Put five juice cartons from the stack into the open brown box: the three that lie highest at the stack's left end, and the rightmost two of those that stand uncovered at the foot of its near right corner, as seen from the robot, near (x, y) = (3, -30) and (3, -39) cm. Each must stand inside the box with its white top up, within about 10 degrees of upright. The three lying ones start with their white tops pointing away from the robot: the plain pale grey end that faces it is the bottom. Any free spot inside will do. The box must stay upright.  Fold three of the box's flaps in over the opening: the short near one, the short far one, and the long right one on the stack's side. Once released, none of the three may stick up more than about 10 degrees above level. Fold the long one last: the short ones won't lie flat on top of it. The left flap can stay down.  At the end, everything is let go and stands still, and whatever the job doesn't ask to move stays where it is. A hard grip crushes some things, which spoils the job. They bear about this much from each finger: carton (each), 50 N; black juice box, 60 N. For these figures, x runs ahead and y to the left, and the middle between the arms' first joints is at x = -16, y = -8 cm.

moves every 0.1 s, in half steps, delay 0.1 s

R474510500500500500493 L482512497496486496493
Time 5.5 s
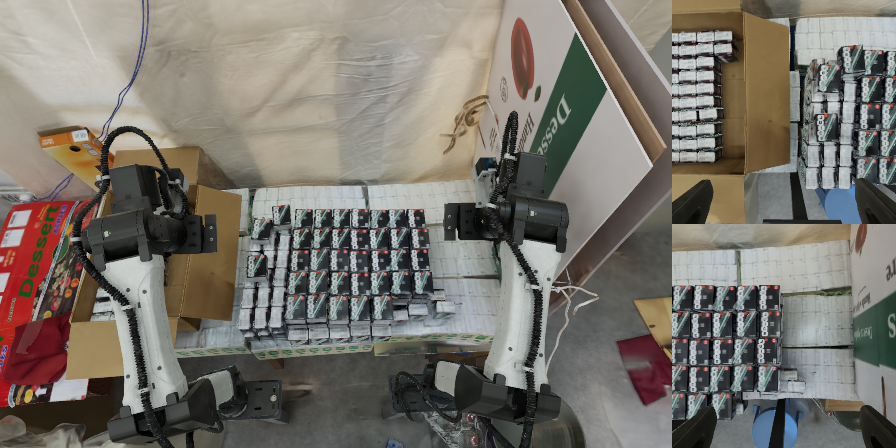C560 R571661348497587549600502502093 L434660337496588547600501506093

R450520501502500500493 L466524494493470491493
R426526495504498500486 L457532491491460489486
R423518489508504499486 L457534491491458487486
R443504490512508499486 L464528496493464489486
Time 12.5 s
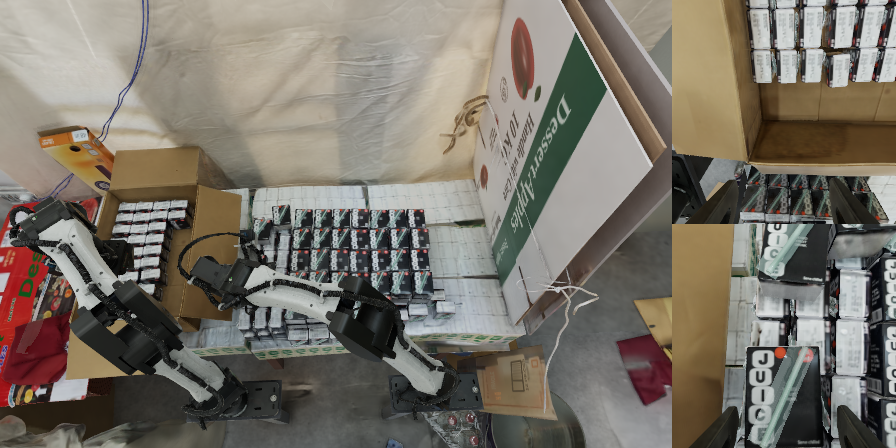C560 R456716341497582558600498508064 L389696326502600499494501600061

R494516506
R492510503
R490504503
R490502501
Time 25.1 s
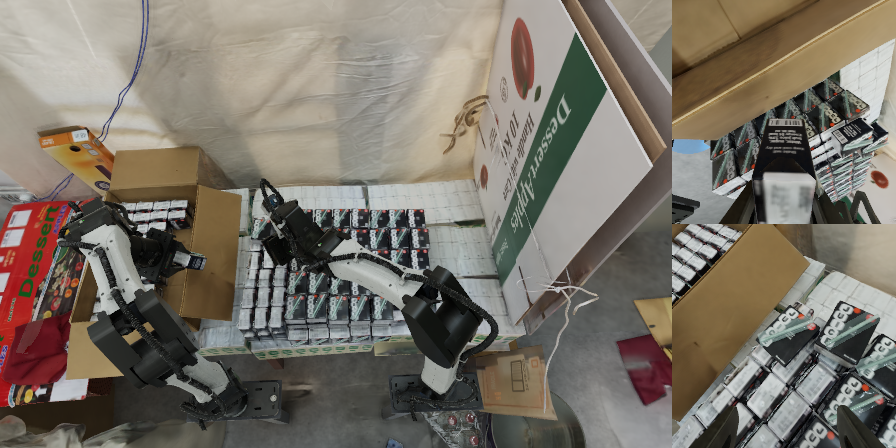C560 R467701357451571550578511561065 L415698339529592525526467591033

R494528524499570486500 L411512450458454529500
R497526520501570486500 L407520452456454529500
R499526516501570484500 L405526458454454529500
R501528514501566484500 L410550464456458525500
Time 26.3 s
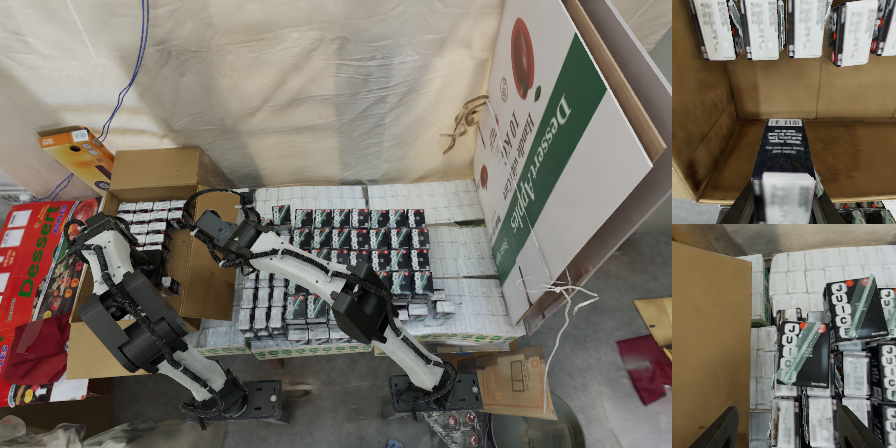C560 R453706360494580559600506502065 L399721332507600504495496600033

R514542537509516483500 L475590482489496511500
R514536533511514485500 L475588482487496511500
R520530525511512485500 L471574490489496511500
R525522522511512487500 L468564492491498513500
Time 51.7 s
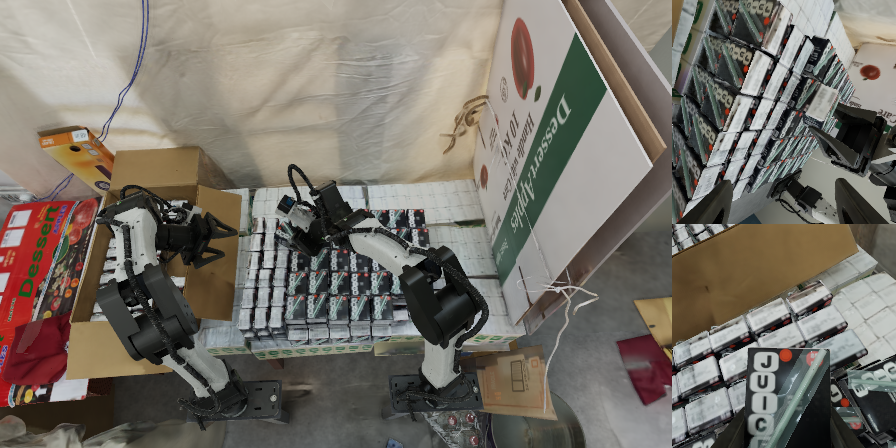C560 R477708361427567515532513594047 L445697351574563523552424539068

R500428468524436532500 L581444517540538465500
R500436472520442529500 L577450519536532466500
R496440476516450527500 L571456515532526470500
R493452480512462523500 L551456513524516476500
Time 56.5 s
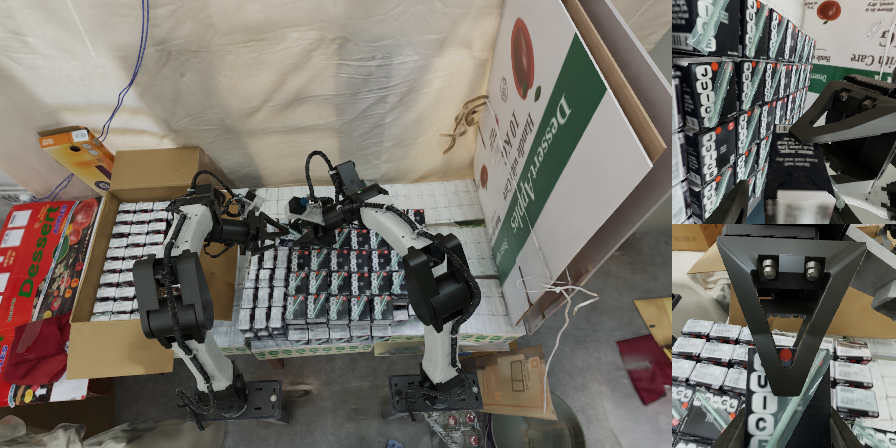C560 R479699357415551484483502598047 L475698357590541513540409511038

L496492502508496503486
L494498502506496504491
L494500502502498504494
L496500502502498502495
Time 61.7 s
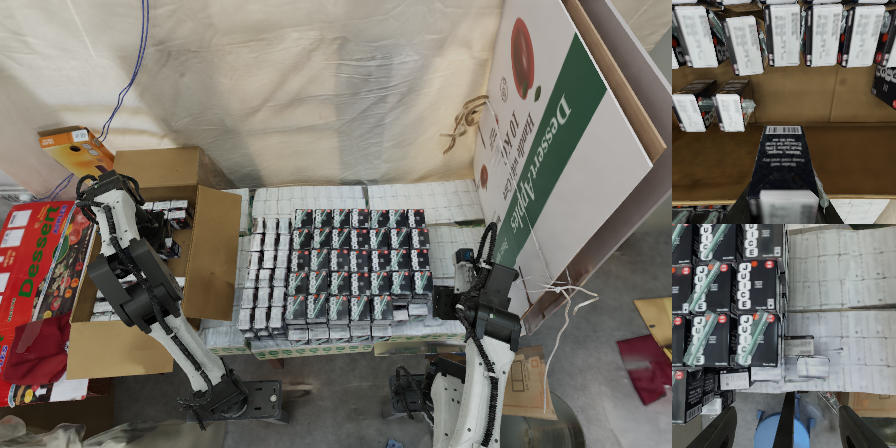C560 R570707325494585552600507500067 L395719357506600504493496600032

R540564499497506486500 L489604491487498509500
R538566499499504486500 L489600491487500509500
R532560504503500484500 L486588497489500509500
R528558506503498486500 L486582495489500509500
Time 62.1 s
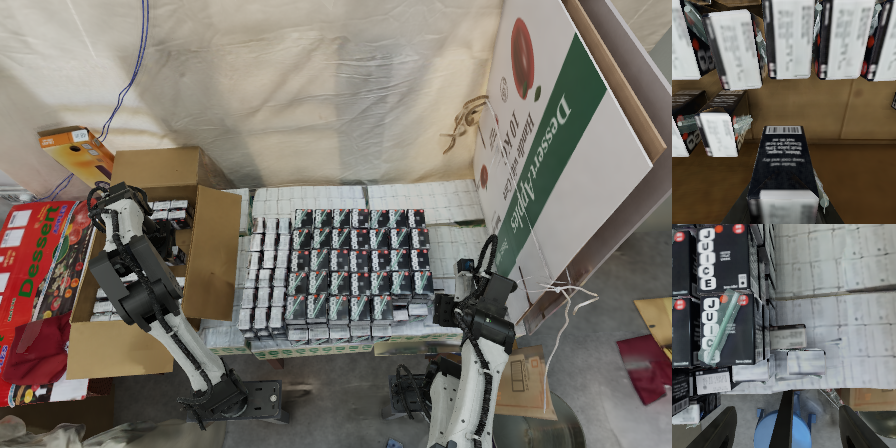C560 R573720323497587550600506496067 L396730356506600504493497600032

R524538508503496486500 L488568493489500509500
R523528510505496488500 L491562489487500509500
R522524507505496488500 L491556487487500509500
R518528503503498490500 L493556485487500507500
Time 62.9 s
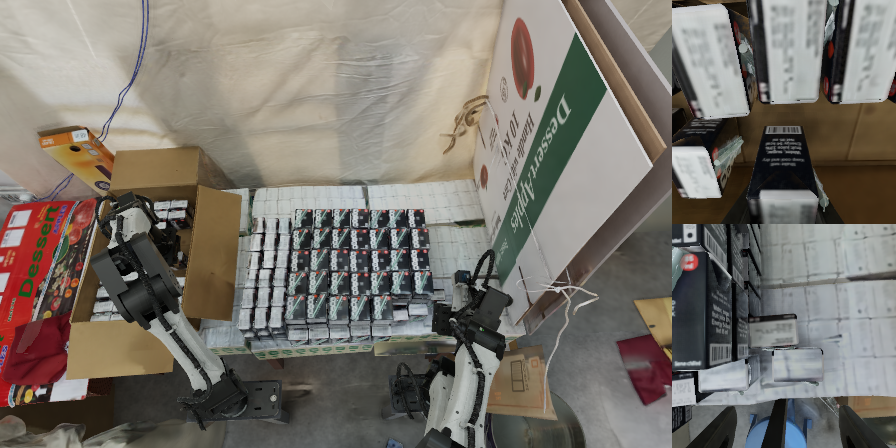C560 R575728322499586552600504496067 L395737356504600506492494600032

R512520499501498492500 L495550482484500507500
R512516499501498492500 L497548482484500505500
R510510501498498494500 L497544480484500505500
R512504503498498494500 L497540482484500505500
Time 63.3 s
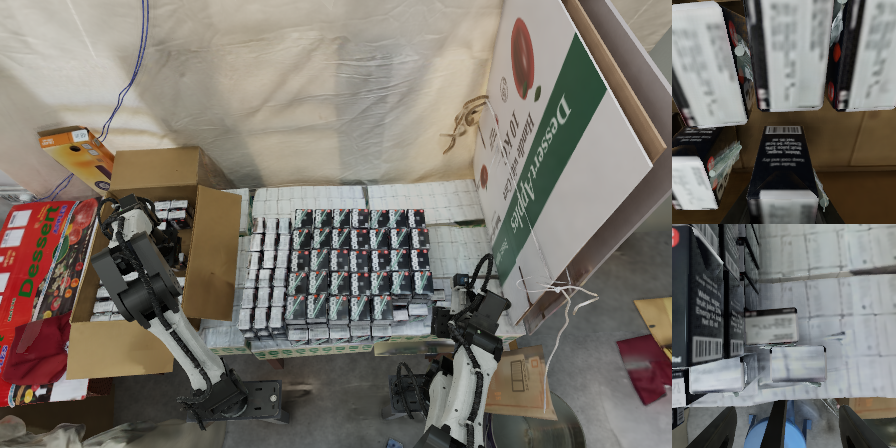C560 R575731321499586552600504496067 L395739356504600506492495600032

R512502503498498494500 L497538482484500505500
R510500503501498492500 L497538480484500505500
R510500503501498492500 L497538480484500505500
R510502501498498494500 L497530482486500505500
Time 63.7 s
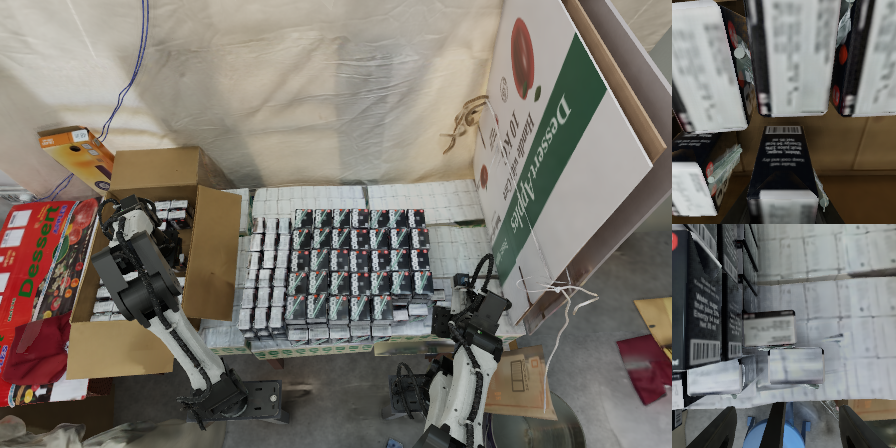C560 R575730322499585553600503497067 L395741355504600503492497600032

R508504499 L497518488490500505500
R506504498 L496504494496500504500
R504502498 L496500498
R504502498
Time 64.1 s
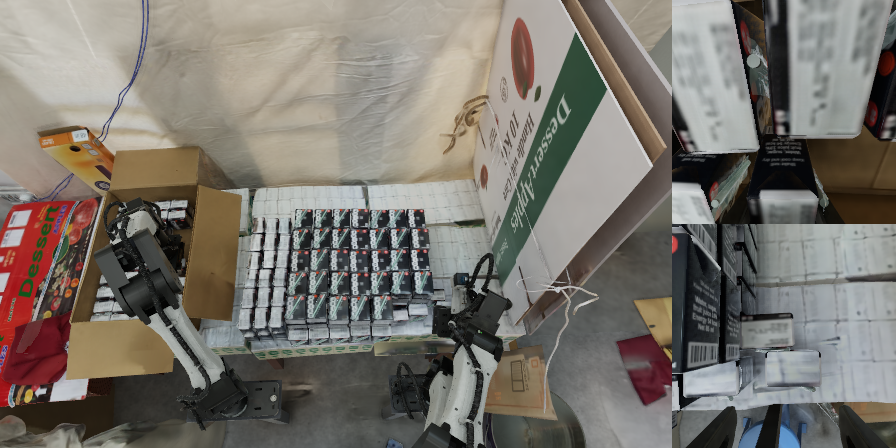C560 R576730322501585552600501498067 L395744354502600499493502600032

hold
hold
hold
hold
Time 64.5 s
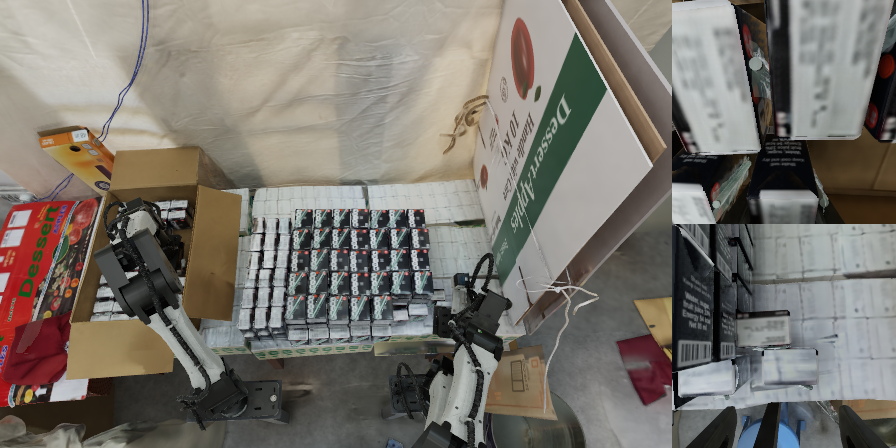C560 R576731322501586552600500497067 L395744354502600499493502600032

hold
R507510520 L500504500
R514520535 L500506502
R517524543 L500508502
R511522539506498498500 L500508500500500500514
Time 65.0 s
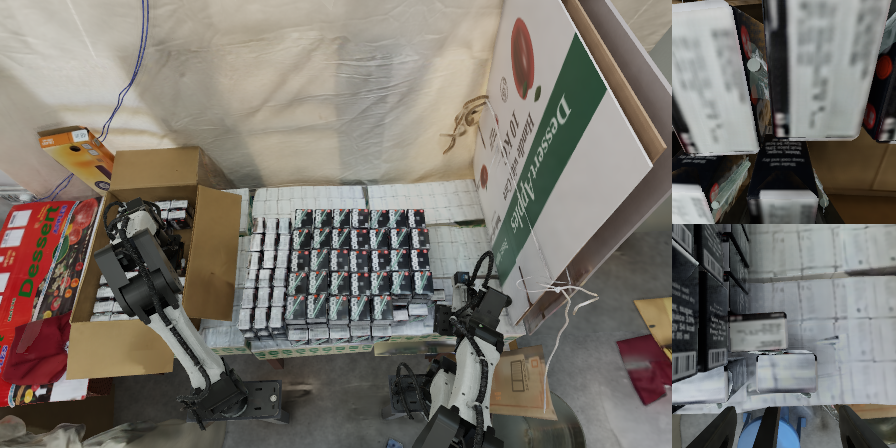C560 R577735324499588547600502497067 L395744354501600499493501600032

R506516534510500497500 L502506498500500500510
R502516528510500497500 L502504498500500500506
R497518518506502498500 L502504498
R497516510
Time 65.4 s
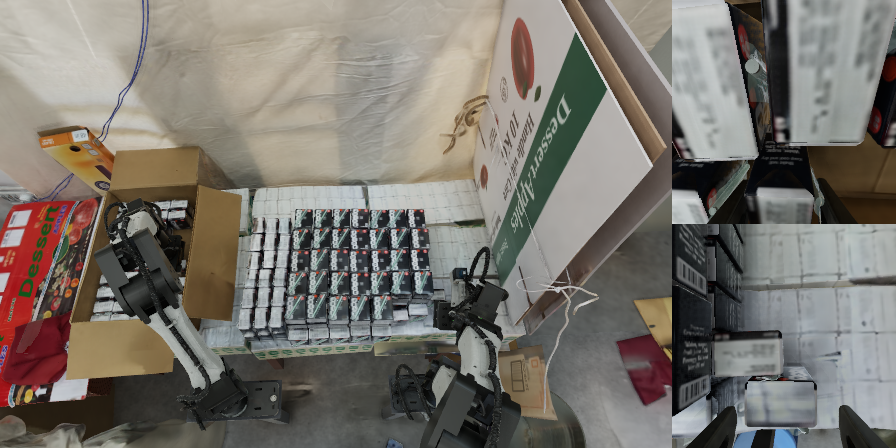C560 R578738328500587550600500499067 L395744354501600499493501600043

R496514506
R494516502
R492520499
R492518497
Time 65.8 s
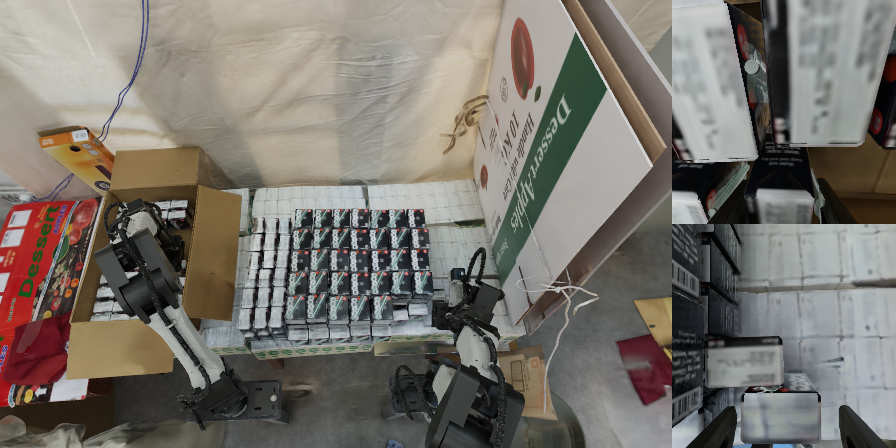C560 R578741328501586551600500499067 L395745354501600499493501600043

R494512500
R496506500
R496504500
R494506498
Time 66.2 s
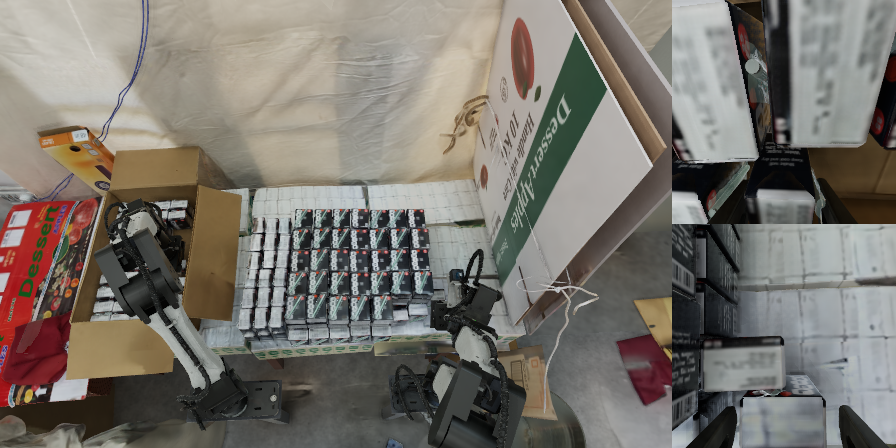C560 R578741329501586552600499499067 L395745354501600499493501600043

R494506496
R492508493
R494506496
R496504498
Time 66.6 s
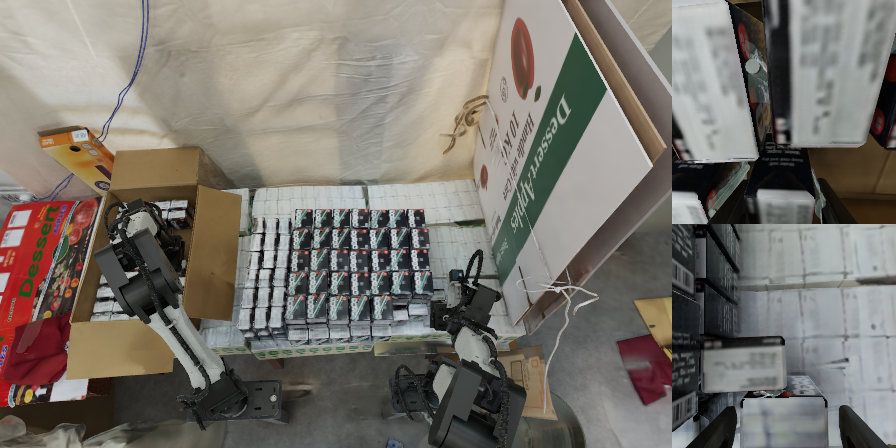C560 R577742328501586551600500498067 L395745354501600499493501600043

hold
hold
R500500500500500500493 L504488494
R500498498500498500493 L507474488
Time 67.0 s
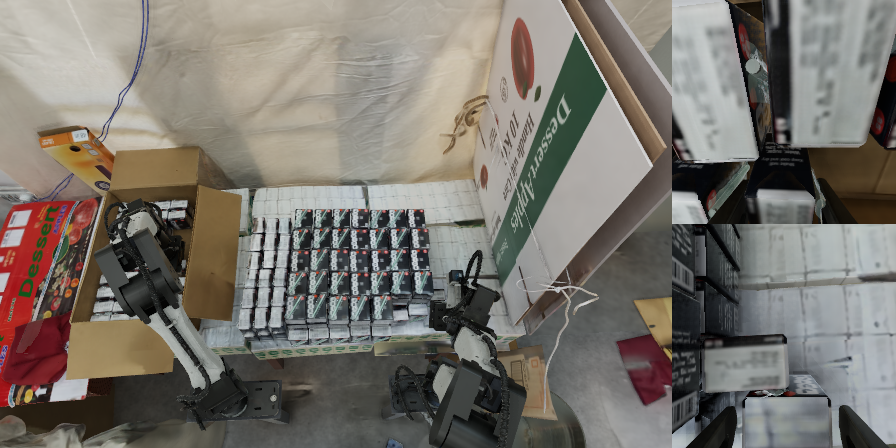C560 R577742328501586551600501497065 L395745354501600499493501600043

R500500498500498500486 L509452487
R500500500500498500486 L507426488
R496502494500500500486 L505400490
R493506489500500500491 L505384492
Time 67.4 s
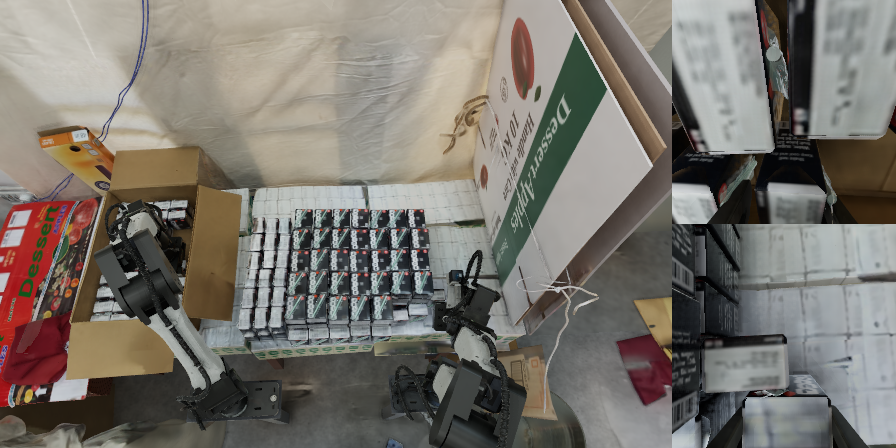C560 R577742328501586551600501497047 L396742352502600497493503600043

R487502461500500500494 L500378496
R480496435498498500494 L500378498
R481466431496498502494 L503380492
R486438441492496503504 L505380486
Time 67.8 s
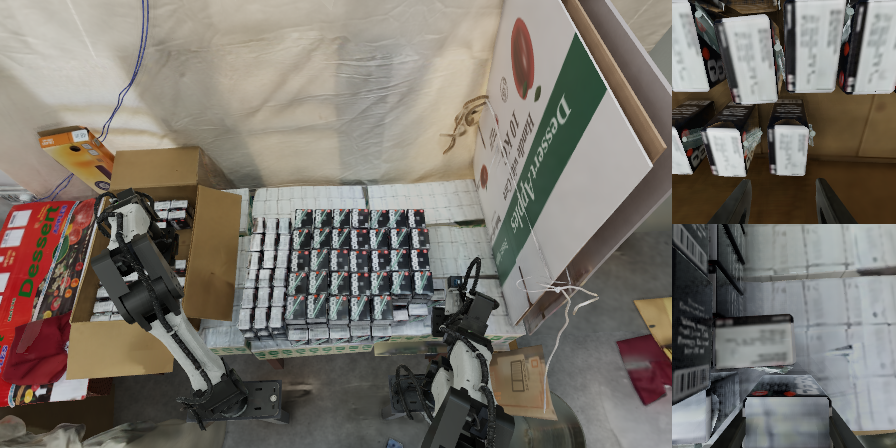C560 R577738322505583556600497495047 L395728353502600498493502600043

R483424457487492509500 L509390481500500500518
R482410473489490509500 L512400477500500500518
R481404483491488509500 L514408475500502500509
R483428487495490508500 L511424479
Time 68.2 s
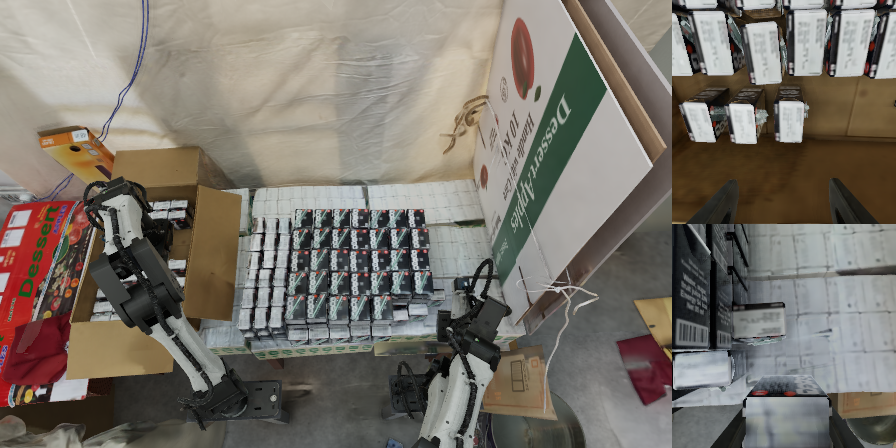C560 R576727319504585553600498497047 L396719352502600497493503600060

R482424493498490506500 L513424479
R480420499498490506500 L516424475
R482400507500490504500 L518416473
R483420509502492504500 L515424479506502502500
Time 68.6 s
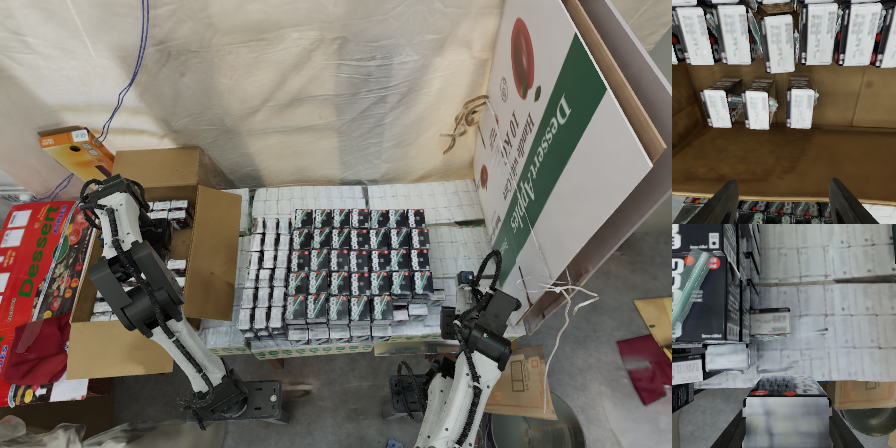C560 R575714320502585553600498500047 L398714349503600496493504600060

R473430512500492506500 L518428475506502502500
R461434517498494506500 L522430473
R456420529498496504500 L526430468
R472428526 L524438470
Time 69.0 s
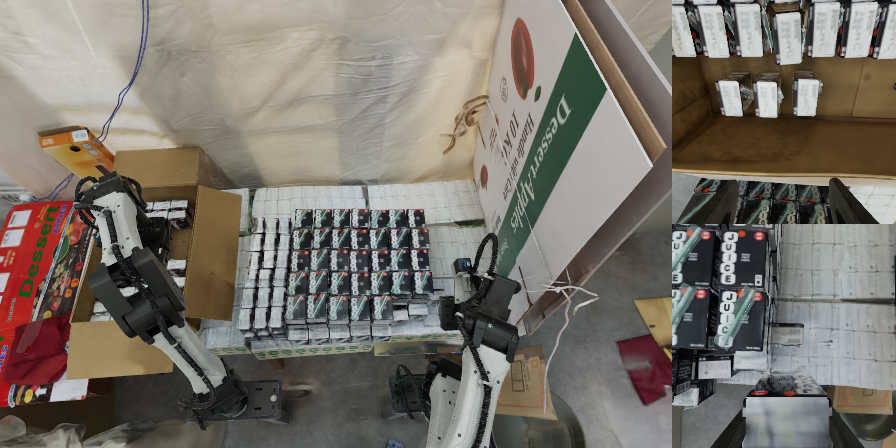C560 R569706323496586551600500509046 L399709347502600498493502600060

R465446520500508502500 L526442464
R449462513500510502500 L529448460
R427462515500506500500 L533448456
R449462517504512500500 L529452462
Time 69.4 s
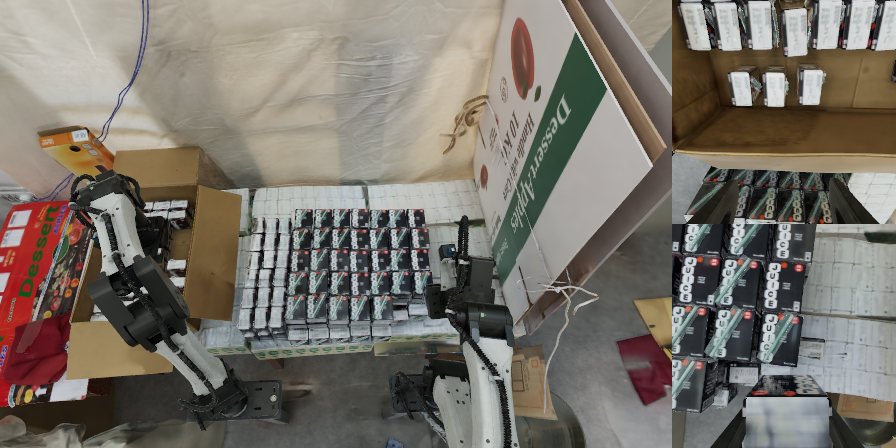C560 R558702326492586549599501515046 L402704344502600498493502600060

R456464521504518500500 L526454466
R454470523506520500500 L524458470
R432468528508512501500 L524458470
R448468529510514501500 L522460471
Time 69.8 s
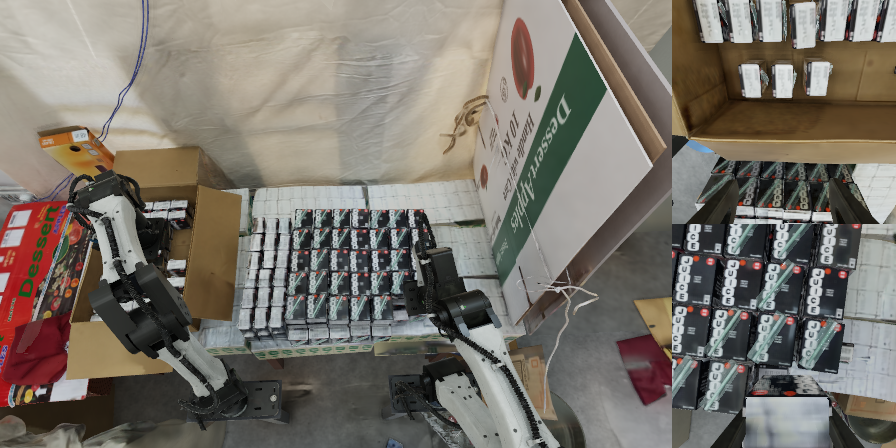C560 R547702326492589545599500517046 L404701342502600498493502600060

R448464535514516503500 L518464475
R439462538516516503500 L513470481
R421460539518510505500 L511472485
R435460540518510505500 L511472487
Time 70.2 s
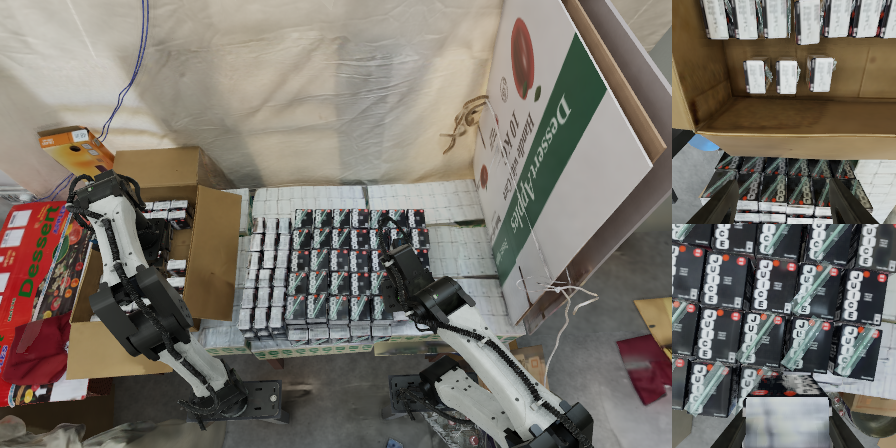C560 R535702328494590544598499517046 L404700341502600498493502600060

R437462540518512505500 L511472487
R431462537516512505500 L511472487
R415464536516508507500 L511472487
R432466533516508507500 L509472487
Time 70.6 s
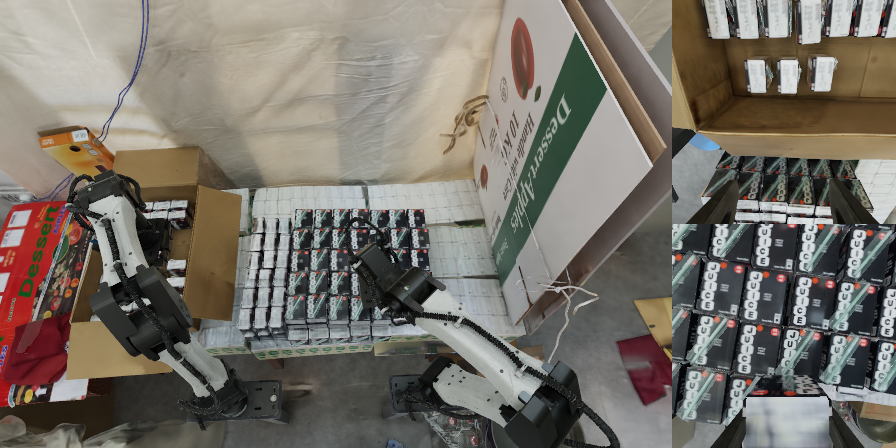C560 R524702330494589545598498518046 L405699340502600497493503600060

R432468533516508507500 L509474489
R426468533514506505500 L506478494
R410470532514504505500 L502486498
R428470529512504507500 L500494502
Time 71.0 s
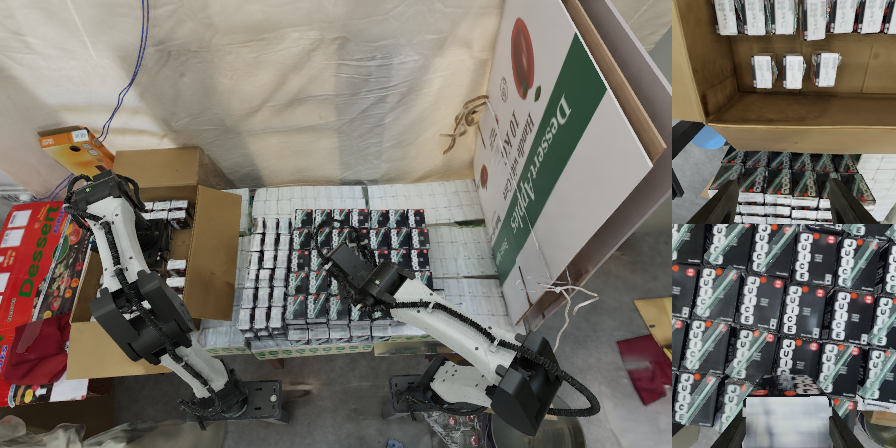C560 R513702332493589546598498519046 L406697339502600498493502600060

R430470529512506507500 L498500504
R428468531512506505500 L498500504
R410472530512502505500 L498500504
R434476524512502503500 L498500504
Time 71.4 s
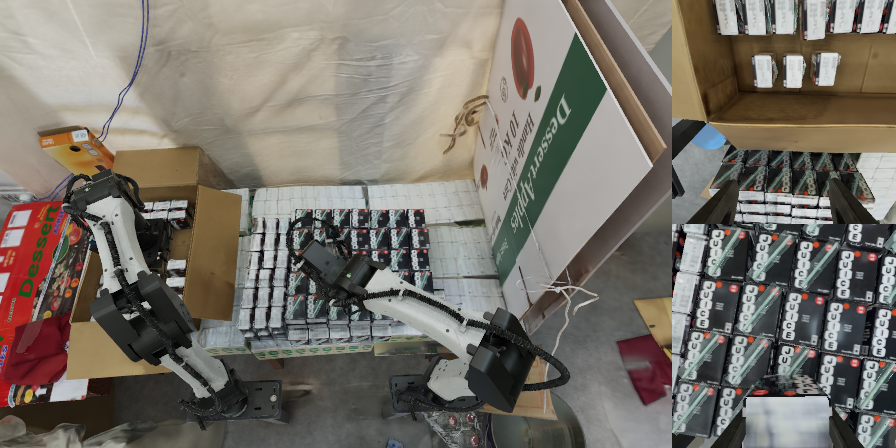C560 R501702334492588546598499520046 L406696339502600498493502600060

R438476526510504503500
R432472530510504503500
R414472530510502503500
R441480520508502501500
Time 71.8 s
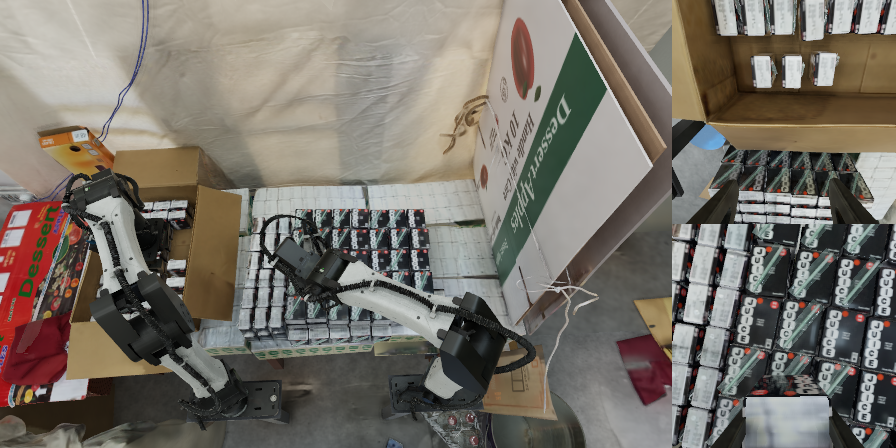C560 R489701337489587547598501521046 L406696339501600499493502600060

R445484518508502499500
R440482522508502499500
R420482527508500499500
R443486520506500496500
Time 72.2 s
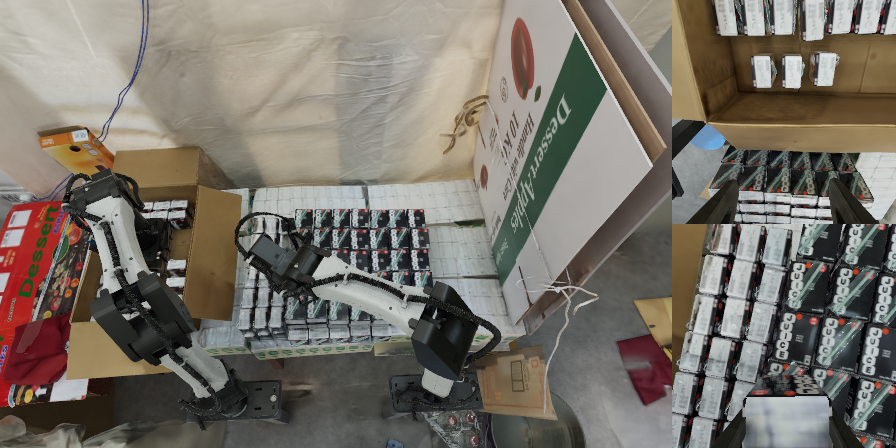C560 R477701339487587548597502523046 L406696339501600499493502600060

R453500519506502494500
R460506521504504494500
R454510525506504494500
R458510521506504494500
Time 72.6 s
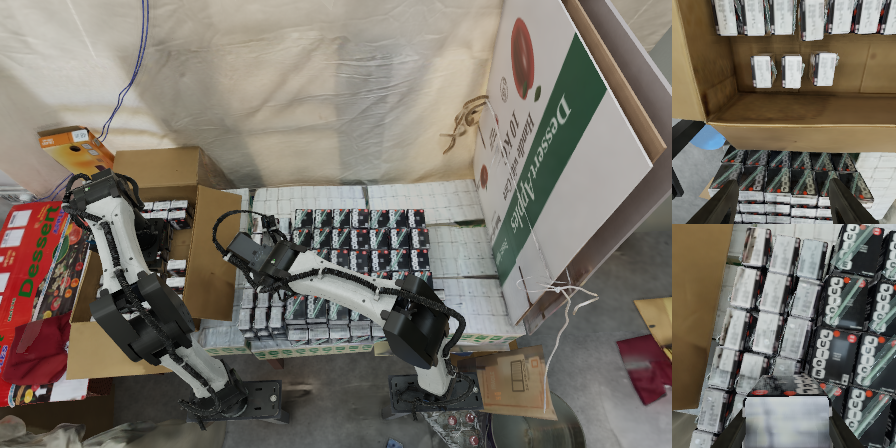C560 R467705342487587548597502524046 L406696339501600499493502600060

R469504518506504496500
R481502515506504496500
R489502513506504496500
R493504514506504496500
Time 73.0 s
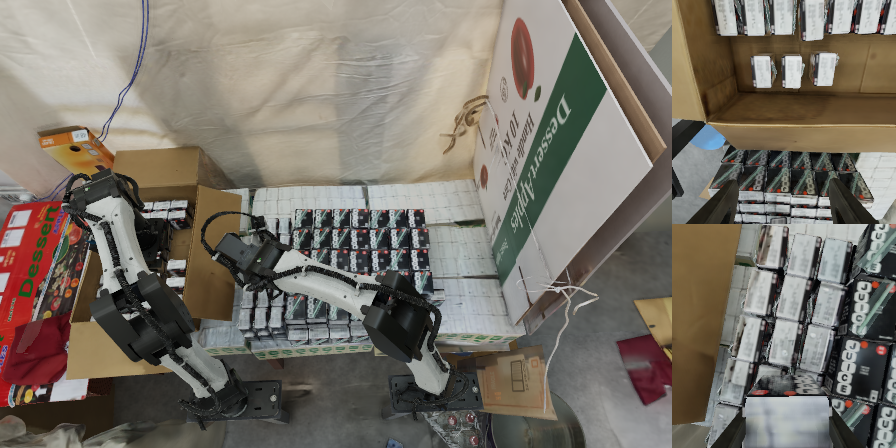C560 R464708342488587547597501524046 L406696339501600499493502600060

R491504513508504499500
R489504513508504499500
R489506515508504501500
R489510513508502499500
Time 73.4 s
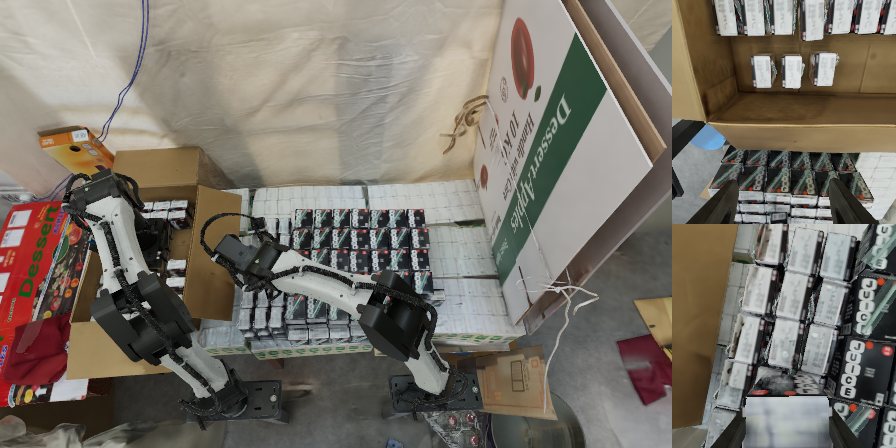C560 R464709342488587547597501523046 L406696339501600499493502600060

R491506513508502499500
R495504512506502498500
R497502510506504496500
R499502510506502496500
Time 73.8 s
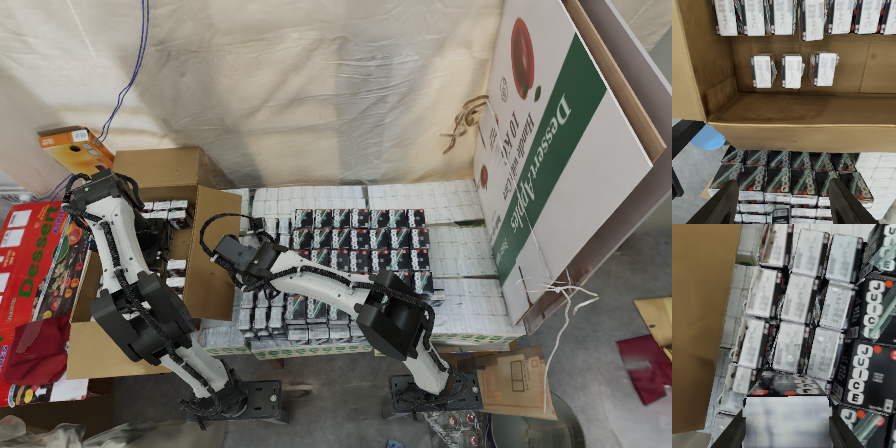C560 R463710343487587548597501523046 L406696339501600499493502600060

R499502510506502496500
R499500510506502496500
R499500508506502496500
R500500506
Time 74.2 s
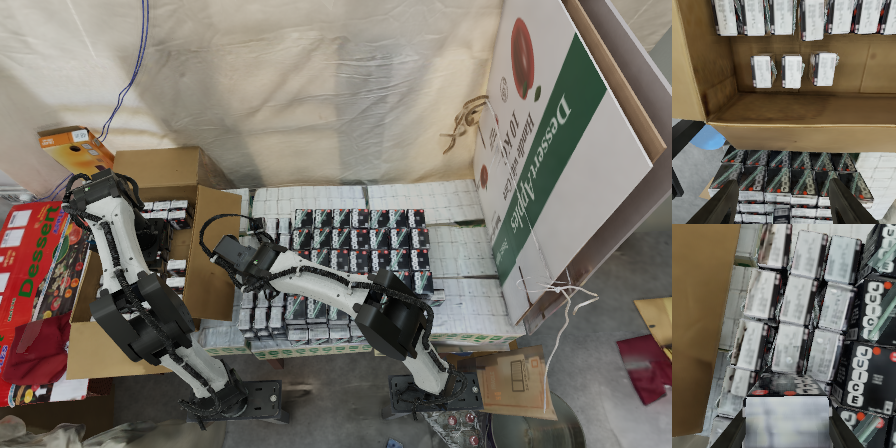C560 R463710343488586549597500523046 L406696339501600499493502600060

R500500506
R500500504
hold
hold
